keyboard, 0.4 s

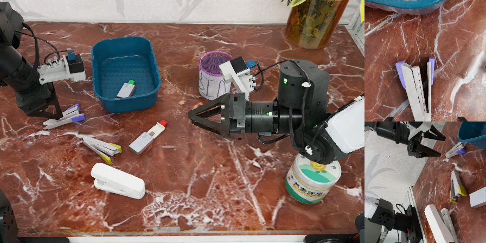R 36 430 376, -98 17 14, 21 87 44, 38. L -274 509 472, 28 95 16, 43 3 -90, 52. Camera 571, 2 76 65, 100 -2 0

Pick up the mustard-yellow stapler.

R> x1 L> d24 r10 s17 e16 j5 x7
